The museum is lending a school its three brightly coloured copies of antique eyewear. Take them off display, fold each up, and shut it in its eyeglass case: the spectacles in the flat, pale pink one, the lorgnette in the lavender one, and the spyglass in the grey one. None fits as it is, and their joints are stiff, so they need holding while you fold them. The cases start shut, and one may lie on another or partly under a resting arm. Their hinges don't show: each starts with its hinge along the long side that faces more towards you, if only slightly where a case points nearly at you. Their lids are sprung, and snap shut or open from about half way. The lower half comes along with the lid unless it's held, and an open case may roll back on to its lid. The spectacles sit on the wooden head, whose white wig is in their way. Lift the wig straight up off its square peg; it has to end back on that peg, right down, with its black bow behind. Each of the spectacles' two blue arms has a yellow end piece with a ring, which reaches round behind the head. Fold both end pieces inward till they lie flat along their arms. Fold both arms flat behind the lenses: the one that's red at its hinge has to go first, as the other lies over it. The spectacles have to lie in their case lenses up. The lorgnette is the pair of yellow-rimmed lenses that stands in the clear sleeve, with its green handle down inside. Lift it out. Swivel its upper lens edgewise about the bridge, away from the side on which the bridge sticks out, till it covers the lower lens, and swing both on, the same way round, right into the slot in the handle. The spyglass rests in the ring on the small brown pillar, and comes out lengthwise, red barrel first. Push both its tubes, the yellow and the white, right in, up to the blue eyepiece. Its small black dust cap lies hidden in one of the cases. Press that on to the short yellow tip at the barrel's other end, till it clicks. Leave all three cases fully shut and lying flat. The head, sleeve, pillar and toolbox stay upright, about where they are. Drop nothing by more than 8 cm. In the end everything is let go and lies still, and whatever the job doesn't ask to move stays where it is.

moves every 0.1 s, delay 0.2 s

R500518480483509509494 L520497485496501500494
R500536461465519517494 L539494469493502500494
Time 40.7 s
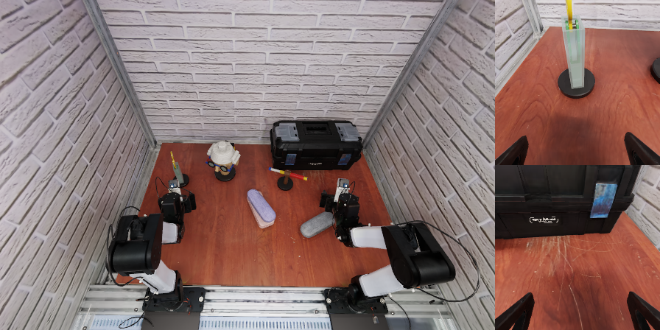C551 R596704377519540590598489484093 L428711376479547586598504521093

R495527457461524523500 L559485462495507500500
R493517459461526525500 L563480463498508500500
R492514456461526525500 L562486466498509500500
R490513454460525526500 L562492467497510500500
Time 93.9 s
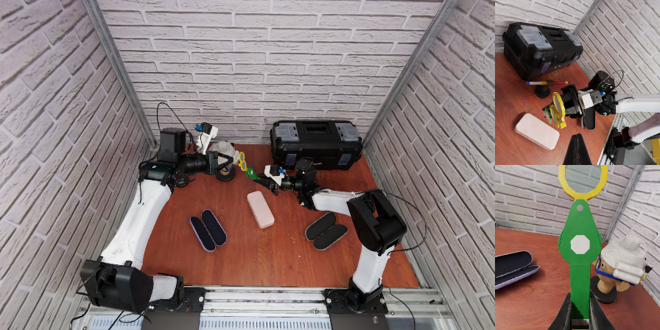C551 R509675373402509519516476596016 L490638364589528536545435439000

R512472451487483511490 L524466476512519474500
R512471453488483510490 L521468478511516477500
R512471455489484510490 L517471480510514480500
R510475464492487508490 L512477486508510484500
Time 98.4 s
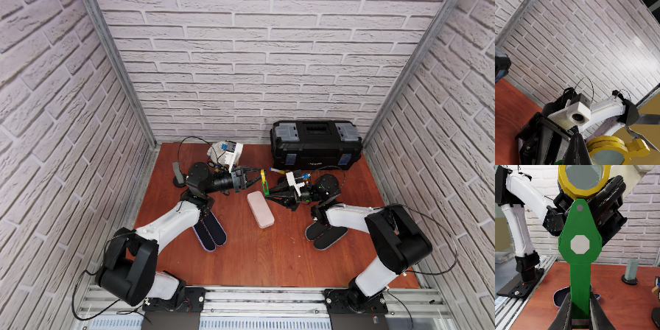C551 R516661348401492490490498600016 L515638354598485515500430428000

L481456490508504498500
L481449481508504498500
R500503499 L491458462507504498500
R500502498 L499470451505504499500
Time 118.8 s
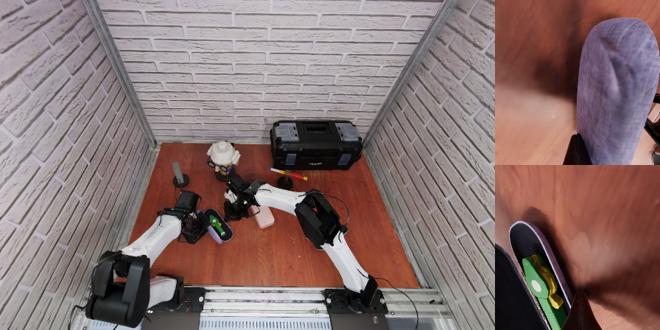C551 R479725354446583486580556521000 L462716338529594520571465561000

R494496496 L511487524508500496500
R495496496 L511492523507500496500
R497497498 L511499519505500497500
R502499503 L510504515503500498500
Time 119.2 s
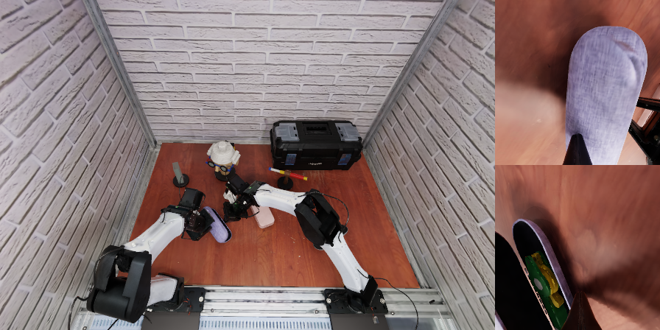C551 R477724352445582485579557522000 L465715341530592523570462560000

R505500507 L508506512503500498500
R505501508501503499500 L505507509503499499500
R504500507 L502510505
R503500505 L500511501
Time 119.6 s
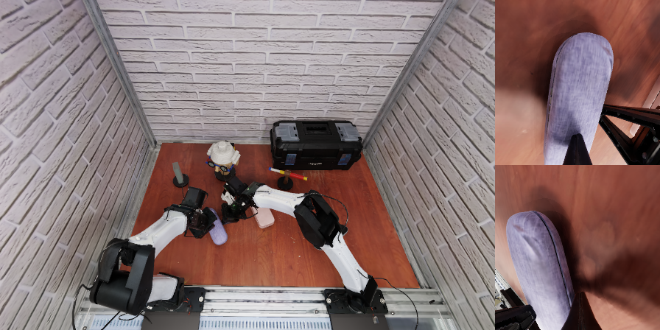C551 R476724351445582483578558523000 L468716344532591525570459559000

R503501503 L499512498
R502500502 L497512496
R502500501 L496513495497499502500
R502500501 L495512494496499502500
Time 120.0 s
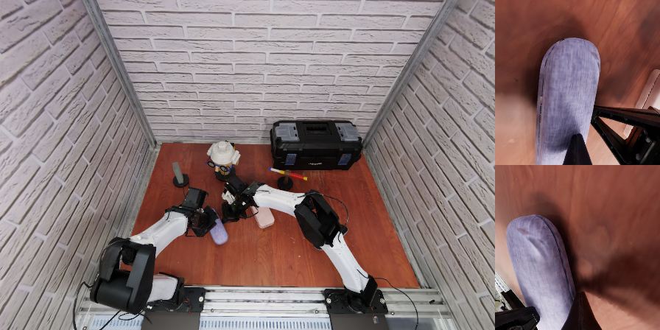C551 R476724352445582484579558522000 L469716346535589529568455557000

L495512493496499503500
L495496494495499503500
L495479495495499503500
L493466495496499503500
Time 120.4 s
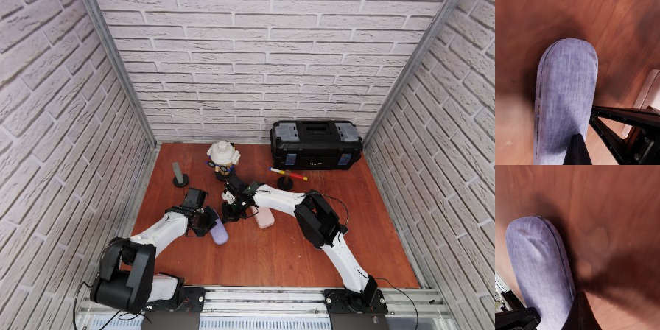C551 R476724352445582485579557522000 L469716346535589530568454557000

R502501499 L493454498
R502500499 L493459497
L493471494
L493486493497500502500
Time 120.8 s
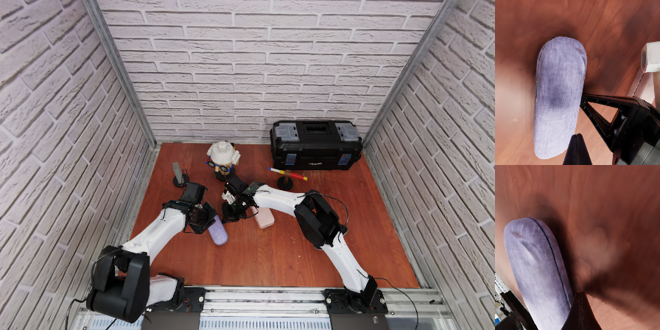C551 R477724352445582485579557522000 L469707346534590528569456558000

R500498500 L494493496
R500498500 L496493500
R500498500 L497492503
R500498500 L498491505
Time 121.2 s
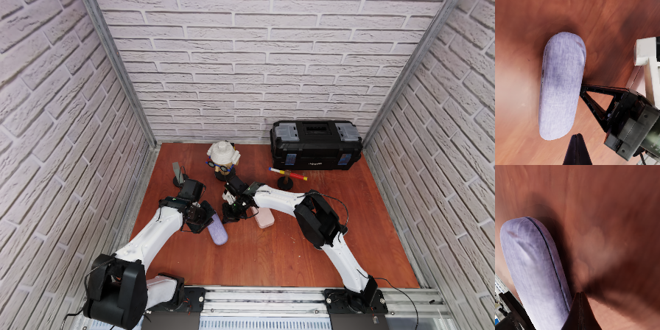C551 R477725352445582485579557522000 L468704343533591525569459560000

R500498500 L498491506
L498492506
L499496503
hold
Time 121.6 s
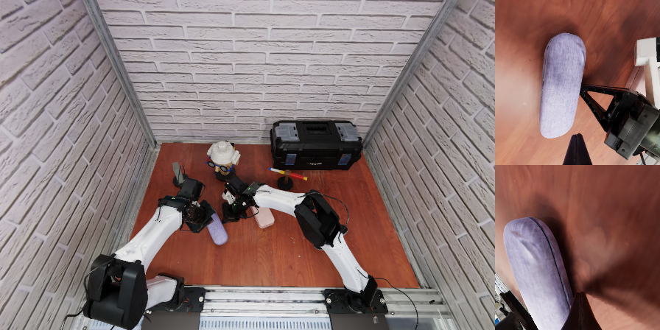C551 R477724352445582485579557522000 L467702344533591525569459559000

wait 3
R505496503
R510492506
R512477507
R513465507
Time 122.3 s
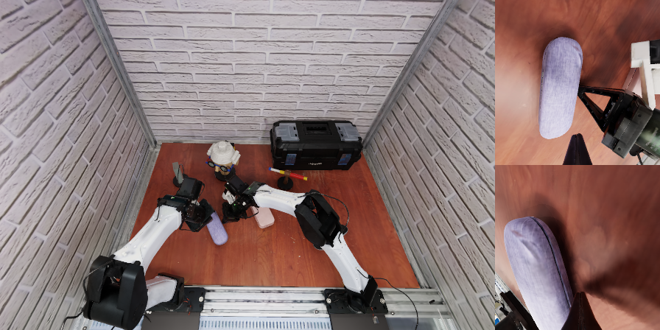C551 R478724352445582485579557521000 L467702344533591526569458559000

R516454501503499501500
R517448497506498502500
R530455489512500501540
R544469482516501500540
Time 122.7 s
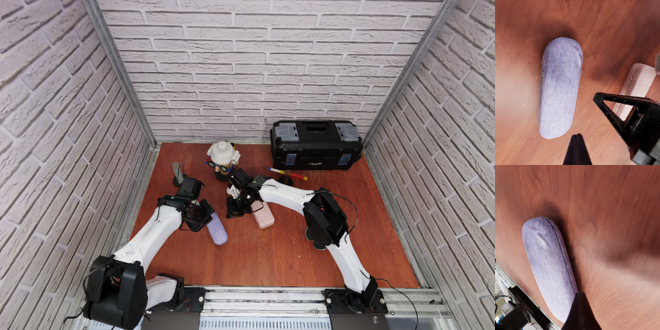C551 R482714354445582487580557520000 L467702344533591526569458559000

R558487478522504497540 L517504510496502506540
R559492481528506497540 L534508521493504512540
R560493487535508497539 L550511529490507515540
R558491490541509497520 L553513529488508516540
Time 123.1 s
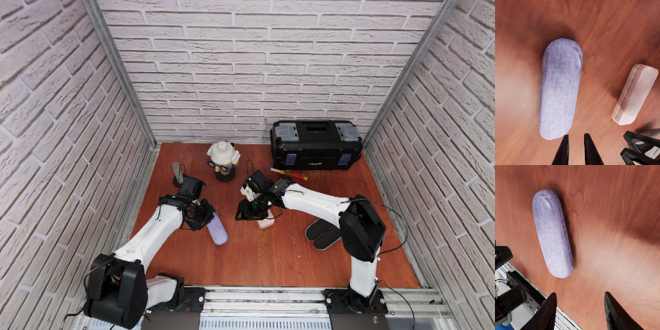C551 R500703345447585499582552525057 L469702346530592524572461558027

R552490495546510497500 L548513526488507518539
R549490501549511497500 L546512523487508519520
R537490510550512499500 L543513520486508519505
R529488516550514500500 L541514517485508520500
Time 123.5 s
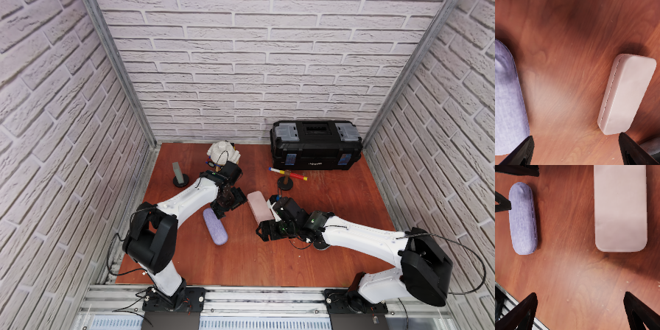C551 R524703333452580537586535536086 L493704359518598512585478548085

R513490522547513502500 L534514514487507518500
R503490525545512504500 L529514511488506516500
R490498531537510503500 L519513506491504512500
R481504532530508501500 L513513506494502508500
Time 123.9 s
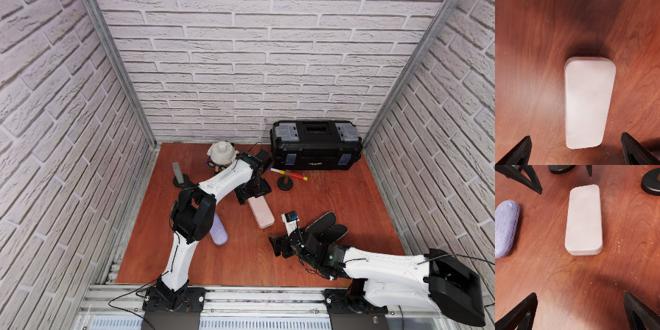C551 R533707333459559569590515541086 L512706370508600504591491540086

R478507529520505500500 L501513498494501507500
R479508522513503499500 L495513494495500507500
R482496515509501502500 L492513492495500507500
R485491512507501504500 L493513492495500506500
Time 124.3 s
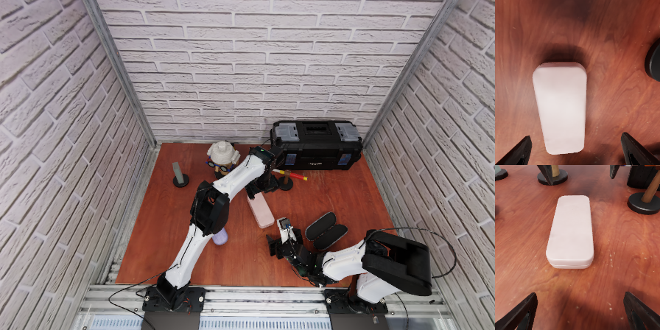C551 R531718339467549580592499539086 L517706374506600503592493538086

R492490508506501503500 L494513493495500505500
R495494506504502502500 L495513494496500505500
R496497505503501501500 L496512495496500504500
R496498505503501501500 L497508497498500503500
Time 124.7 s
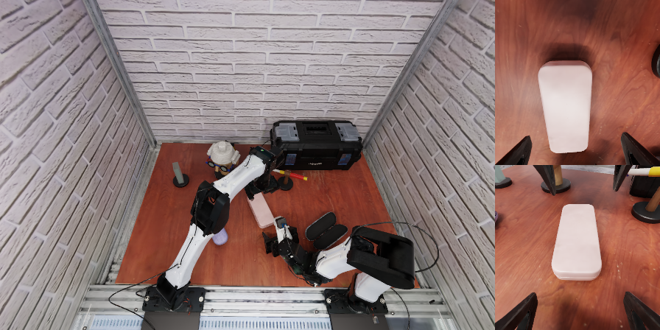C551 R528716341465546582592500539086 L516706373504600502592496538086

R497499504 L499503498
R498499502
R499498501
hold
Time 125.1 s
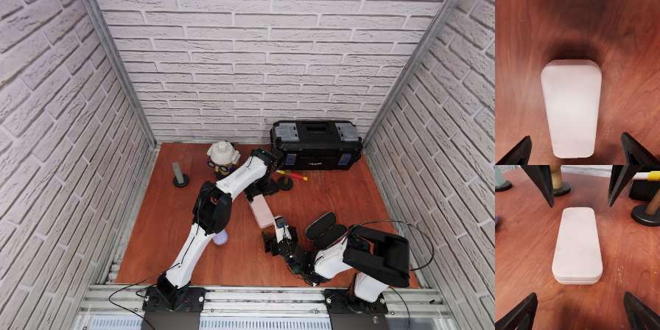C551 R527716342465543583592500539086 L515709372500600499592500538086

hold
hold
hold
R496508507 L499508499
